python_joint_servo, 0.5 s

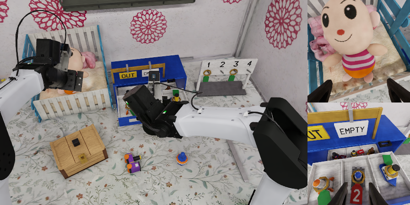R joints 45 97 65 -13 45 36, 386 -89 162, 86 -15 -49, -18 -98 -1, 35. L joints -12 118 98 -29 -6 5, 544 197 155, 68 -5 -73, -22 -97 -14, 91. Camera -119 2 745, 65 -12 -76, -18 -98 0
right.servo_j([0.782, 1.701, 1.133, -0.227, 0.789, 0.622])
right.gripper.move(0.035)
left.servo_j([-0.211, 2.055, 1.717, -0.505, -0.099, 0.084])
left.gripper.move(0.091)

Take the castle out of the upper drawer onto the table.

right.servo_j([0.762, 1.733, 1.140, -0.196, 0.779, 0.608])
right.gripper.move(0.036)
